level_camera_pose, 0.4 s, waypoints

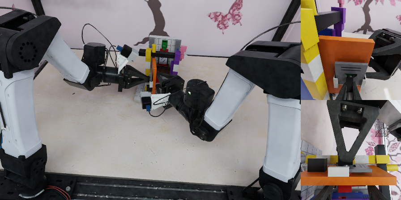R 43 411 530, -53 0 85, 1 -100 0, 52. L -8 415 544, 99 14 6, 7 -7 -100, 10. Camera 543, 2 69 72, 100 -3 0
R511603382447500585501400500052 L498604386599514506507493400010

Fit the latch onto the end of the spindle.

R517602373447498585502400499052 L497604386599514505506494400000
